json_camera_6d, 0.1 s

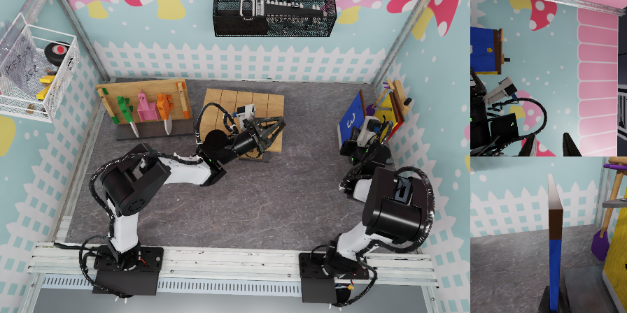R 390 -87 933, 8 -79 61, 99 12 2, 4. L 122 -92 785, 88 -48 -7, -32 -48 -82, 23. Camera 922, 0 -48 -87
{"right": {"position": [0.390, -0.087, 0.933], "rotation": [0.086, -0.603, -0.793, 0.993, 0.118, 0.019], "gripper": 0.004}, "left": {"position": [0.122, -0.092, 0.785], "rotation": [-0.359, -0.737, 0.572, -0.323, -0.477, -0.817], "gripper": 0.023}}

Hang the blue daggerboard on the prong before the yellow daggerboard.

{"right": {"position": [0.401, -0.085, 0.931], "rotation": [0.021, -0.571, -0.820, 0.993, 0.105, -0.049], "gripper": 0.000}, "left": {"position": [0.122, -0.088, 0.796], "rotation": [-0.364, -0.728, 0.581, -0.289, -0.504, -0.814], "gripper": 0.024}}
